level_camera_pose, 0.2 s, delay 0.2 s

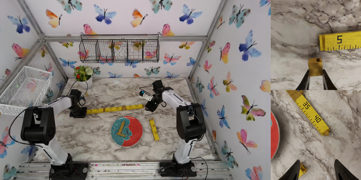R 94 794 501, -35 91 20, 52 2 85, 61. L -375 848 448, 0 99 11, 100 -1 3, 24. Camera 884, 0 77 63, 100 0 0
R524699375465591520552502585061 L406712362500599511600499503024

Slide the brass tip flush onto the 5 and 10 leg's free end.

R524699375465591520552502585062 L407714363502599510600498499018
